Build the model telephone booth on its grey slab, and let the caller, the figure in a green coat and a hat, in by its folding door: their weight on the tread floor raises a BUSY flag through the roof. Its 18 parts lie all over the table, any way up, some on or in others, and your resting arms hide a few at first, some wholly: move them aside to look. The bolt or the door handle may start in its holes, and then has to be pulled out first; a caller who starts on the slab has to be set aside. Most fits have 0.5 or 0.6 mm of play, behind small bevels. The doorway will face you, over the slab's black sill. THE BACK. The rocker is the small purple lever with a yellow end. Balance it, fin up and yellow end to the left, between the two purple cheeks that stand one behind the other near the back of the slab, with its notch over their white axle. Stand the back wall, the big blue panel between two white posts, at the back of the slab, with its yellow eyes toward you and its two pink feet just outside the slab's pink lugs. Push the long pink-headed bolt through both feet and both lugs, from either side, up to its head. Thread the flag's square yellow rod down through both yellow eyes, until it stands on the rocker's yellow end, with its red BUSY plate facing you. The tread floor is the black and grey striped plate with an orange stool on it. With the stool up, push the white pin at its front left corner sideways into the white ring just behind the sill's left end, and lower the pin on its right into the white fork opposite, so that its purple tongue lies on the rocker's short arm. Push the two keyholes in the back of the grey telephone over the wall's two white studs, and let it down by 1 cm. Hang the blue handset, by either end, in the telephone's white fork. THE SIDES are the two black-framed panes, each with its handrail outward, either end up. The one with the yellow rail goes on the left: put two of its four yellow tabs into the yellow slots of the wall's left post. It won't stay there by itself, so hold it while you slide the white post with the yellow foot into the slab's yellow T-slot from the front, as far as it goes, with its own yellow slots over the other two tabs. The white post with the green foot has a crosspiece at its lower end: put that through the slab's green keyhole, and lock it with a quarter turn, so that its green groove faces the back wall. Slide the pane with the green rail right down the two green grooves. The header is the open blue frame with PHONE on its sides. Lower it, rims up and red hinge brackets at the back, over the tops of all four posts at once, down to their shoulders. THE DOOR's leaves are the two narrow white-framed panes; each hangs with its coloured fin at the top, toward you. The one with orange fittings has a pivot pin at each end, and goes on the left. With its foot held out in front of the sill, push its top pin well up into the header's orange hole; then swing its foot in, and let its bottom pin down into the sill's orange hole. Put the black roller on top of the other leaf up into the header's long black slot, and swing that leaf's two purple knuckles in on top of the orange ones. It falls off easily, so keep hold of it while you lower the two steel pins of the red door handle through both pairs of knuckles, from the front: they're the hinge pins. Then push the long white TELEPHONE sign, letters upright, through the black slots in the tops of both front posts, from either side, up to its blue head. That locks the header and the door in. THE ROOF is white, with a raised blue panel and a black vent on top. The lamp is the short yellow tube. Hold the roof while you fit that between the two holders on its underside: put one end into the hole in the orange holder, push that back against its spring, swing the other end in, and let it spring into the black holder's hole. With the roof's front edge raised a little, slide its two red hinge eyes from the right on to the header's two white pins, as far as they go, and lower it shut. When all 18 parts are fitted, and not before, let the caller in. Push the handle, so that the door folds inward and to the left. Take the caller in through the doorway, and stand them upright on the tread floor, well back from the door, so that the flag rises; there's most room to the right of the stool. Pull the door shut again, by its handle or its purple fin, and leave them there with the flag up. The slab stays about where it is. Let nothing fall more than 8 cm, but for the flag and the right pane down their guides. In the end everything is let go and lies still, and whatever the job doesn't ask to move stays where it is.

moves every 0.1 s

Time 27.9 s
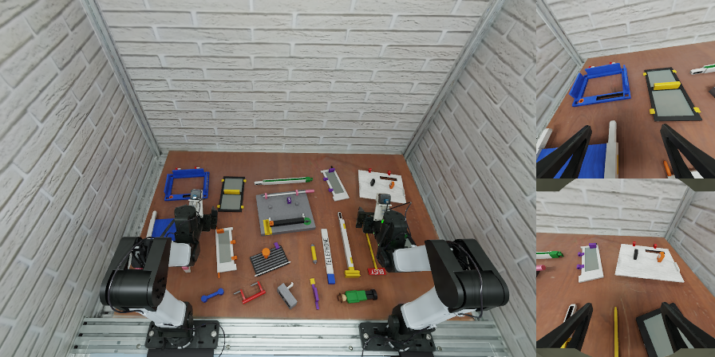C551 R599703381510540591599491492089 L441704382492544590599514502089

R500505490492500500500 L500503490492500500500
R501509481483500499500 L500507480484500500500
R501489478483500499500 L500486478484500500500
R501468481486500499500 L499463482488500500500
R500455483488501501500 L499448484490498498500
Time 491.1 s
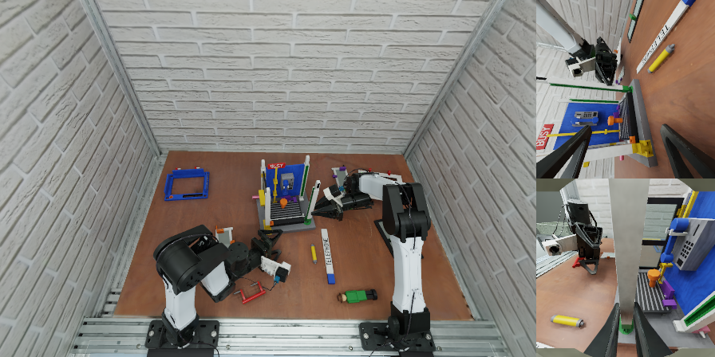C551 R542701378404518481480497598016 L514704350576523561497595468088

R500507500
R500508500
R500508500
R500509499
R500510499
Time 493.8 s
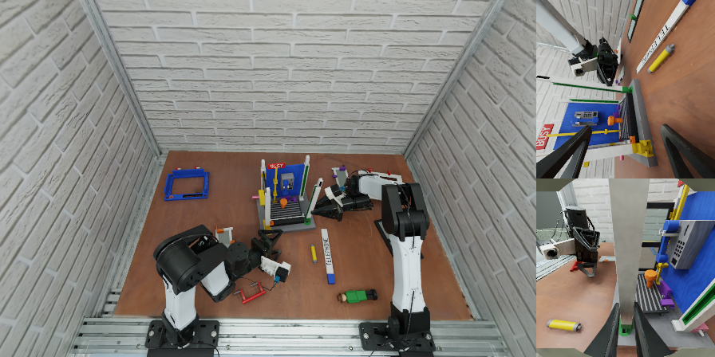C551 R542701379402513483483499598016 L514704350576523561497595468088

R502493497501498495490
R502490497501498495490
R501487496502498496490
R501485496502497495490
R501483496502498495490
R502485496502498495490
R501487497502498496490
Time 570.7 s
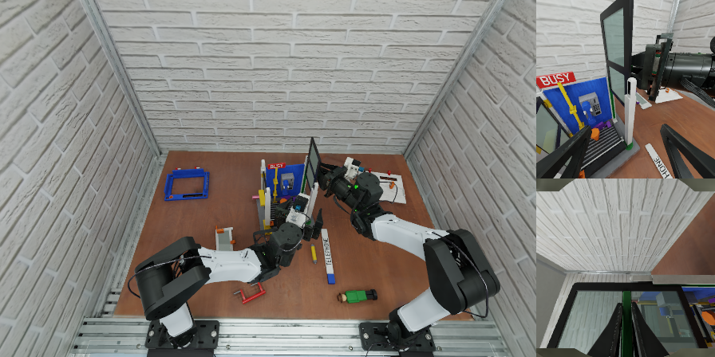C551 R540658394438500578501600501015 L532670364541511591591499459088

R500499500500500500505
hold
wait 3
R500500500501500501500
R500501500502500502500
R500505500
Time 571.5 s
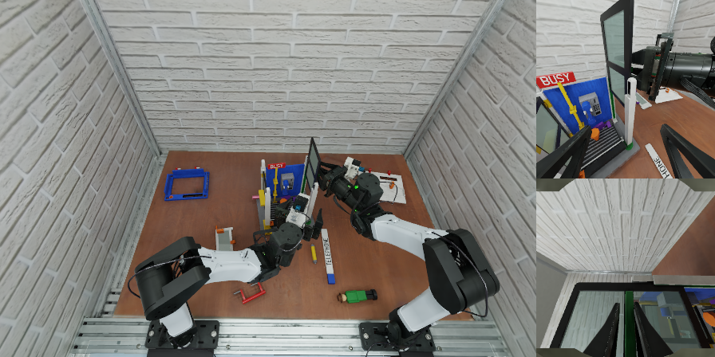C551 R540657394438499579501600502017 L532670364541511591591499459088

R500509500
R500510500
R500509500501500502500
R500509500
R500511500502500502500
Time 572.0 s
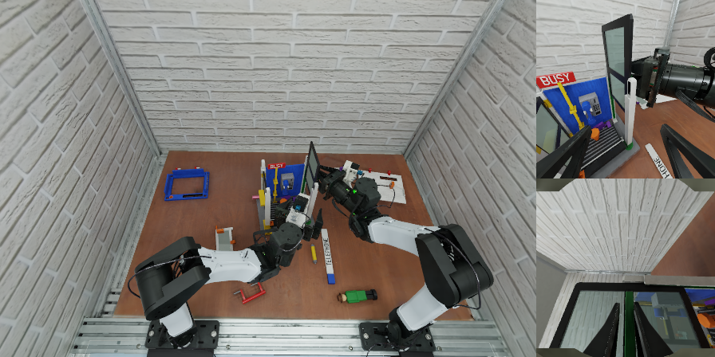C551 R540662394438498579500600503017 L532670364541511591591499459088

R500515500502500502500
R501519500502500502500
R500522500
R500522500
R501520500
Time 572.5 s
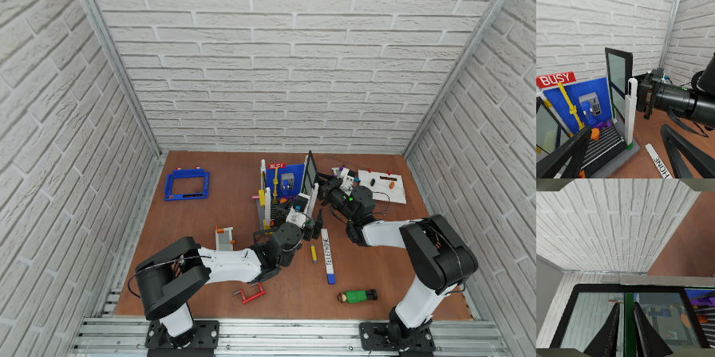C551 R540672394438498579500600503017 L532670364541511591591499459088

R501518499503500502500
R500519499502500502500
R500520499502500502500
R500521499
R500521499501500502500
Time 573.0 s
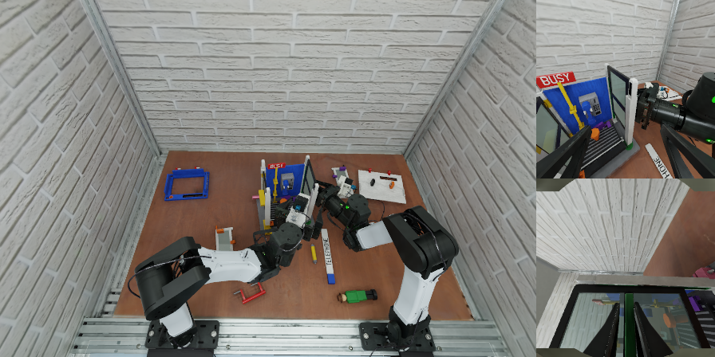C551 R540682394438498579500600503017 L532670364541511591591499459088

R500515499
R501511499500500501500
R501508499
R500508499499500501500
R500511499
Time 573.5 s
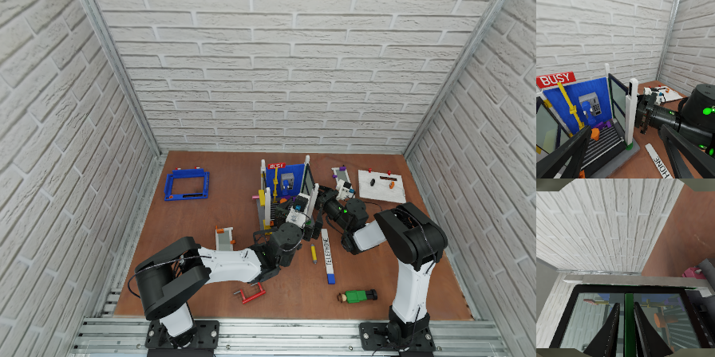C551 R540687394439498579500600503017 L532670364541511591591499459088

R501512499
R500510498
R501511498
R500510499498500501500
R500511499497500500500
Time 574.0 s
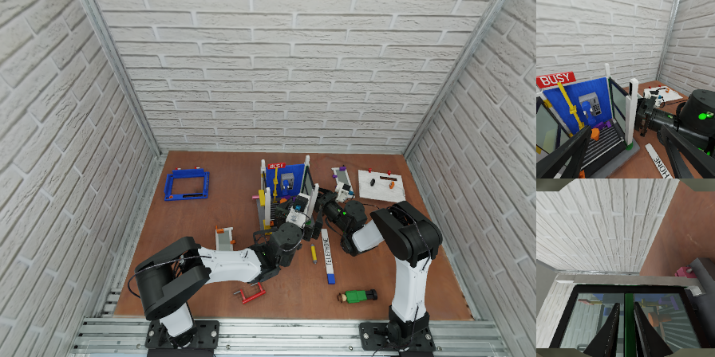C551 R540690394439499579501600502017 L532670364541511591591499459088

R500509499
R500506499
R500506499
R500506499
R500506499
R500506499
R500506499
R500506499
R500505499
R500504499
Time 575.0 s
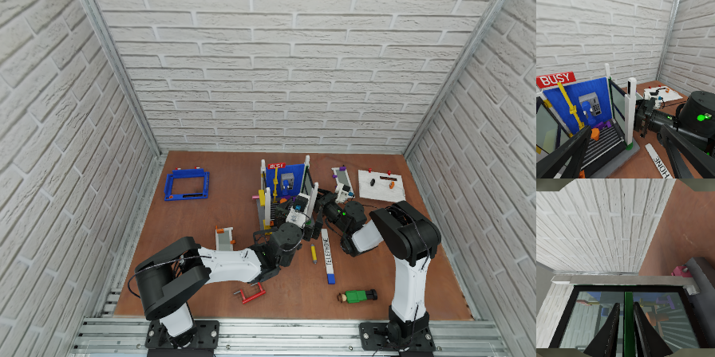C551 R540691394439499579501600501017 L532670364541511591591499459088

R500503499
R500503499
R500502499
R499502500
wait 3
R500499500
hold
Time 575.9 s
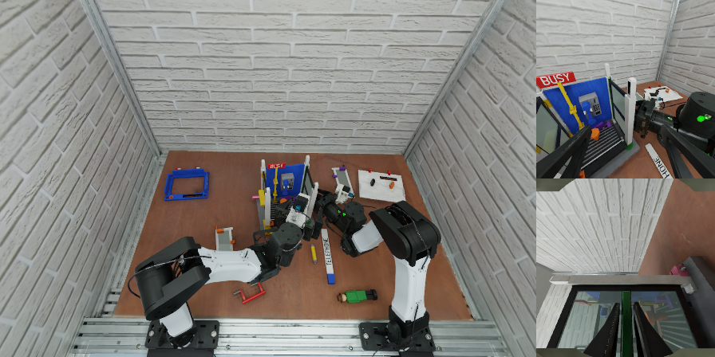C551 R540692394439500579501600500017 L532670364541511591591499459088

R500499500500500500528
R500499500500500500528
R500499500500500500515
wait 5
R503499497
R506499493
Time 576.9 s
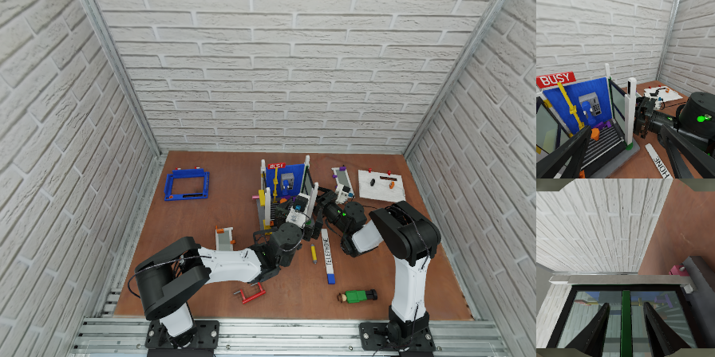C551 R540692393439501579501600499044 L532670364541511591591499459088

R510499488
R512494486
R511487487504500502500
R508483490505500502500
R506483491505499502500
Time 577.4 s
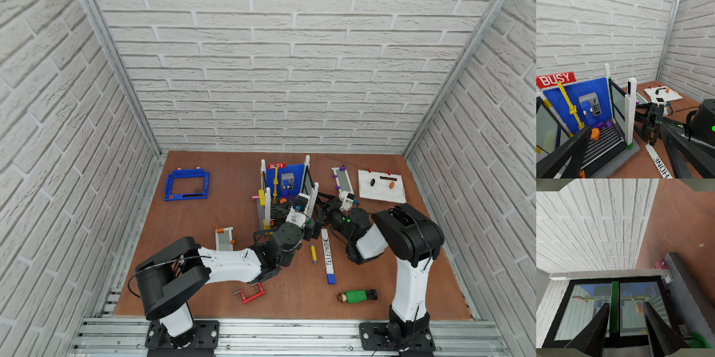C551 R544696389440505580502600496044 L532670364541511591591499459088

R505483492505499502500
R505483492505499502500
R505483492505499502500
R505483492505499502500
R505483493506499502500
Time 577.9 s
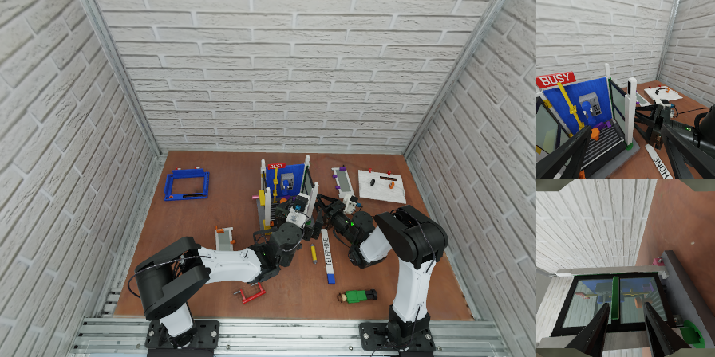C551 R547696386440505580502600495044 L532670364541511591591499459088

R503483496506499502500
R501483498506499502500
R500484499505499502500
R500485499504499501500
R500486499504499501500
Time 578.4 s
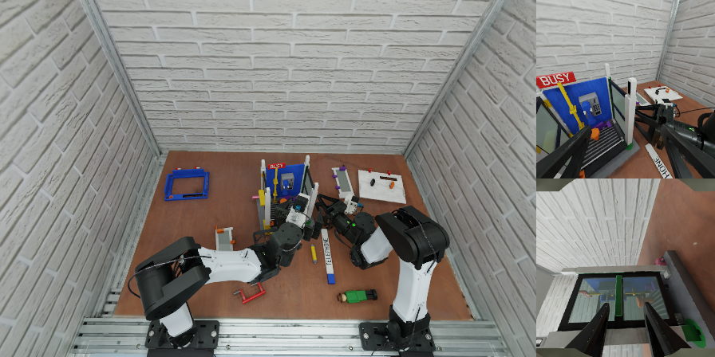C551 R547694385440503580501600498044 L532670364541511591591499459088

R500488499504499501500
R500494499
hold
hold
hold
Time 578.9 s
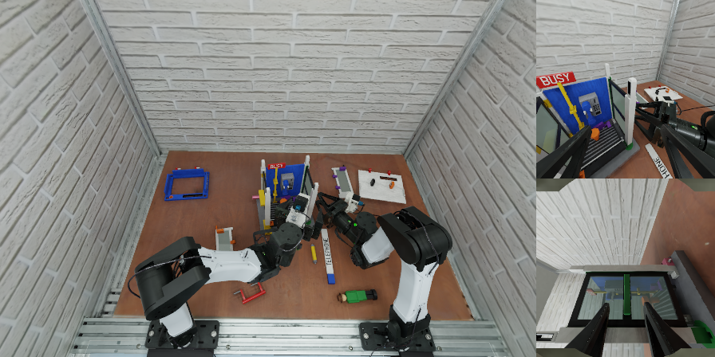C551 R547691385439500579500600500044 L532670364541511591591499459088

hold
R505511507497502492500 L496501502495499507460
R509522513494504484500 L492503503490498514460
R516524521492506477500 L487493505488496516460
R519521526492507473500 L480483506488495515479
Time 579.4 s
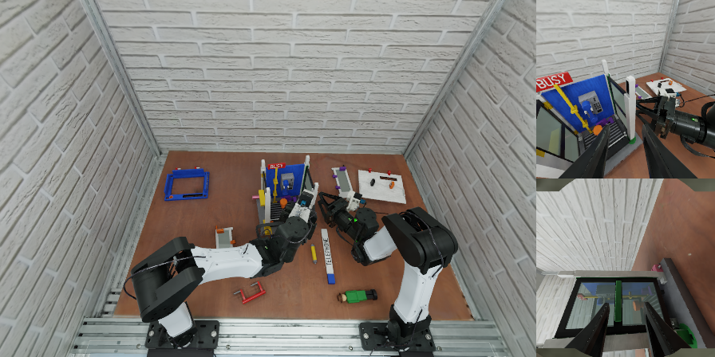C551 R549694387441508581509600497044 L533671365539520590591505459040

R524516526493507472500 L471476508489494513489
R527515524492507471500 L466475509489493512500
R522517516492506476500 L470485506490495511500
R524513513491505475500 L472485506491496508500
R527509511491504473500 L472484507492496506500
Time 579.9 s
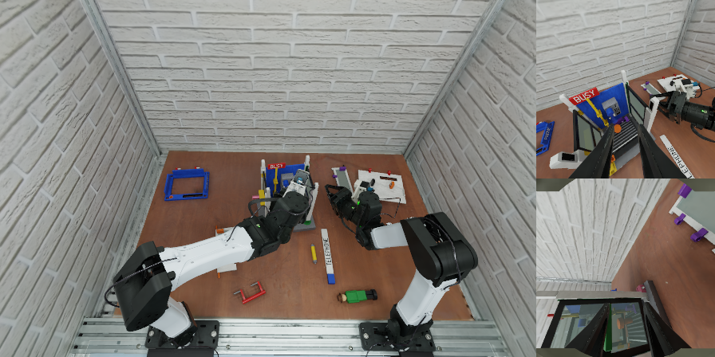C551 R558695396453528584538592491044 L524658370529534590593512465029

R534499510491504471500 L471483510493496504500
R537492508491504470500 L471480512494496503500
R538492499489502469500 L469484512493496503500
R539494493487501469500 L467487512492495504500
R539496484485500470500 L468491511492496504500
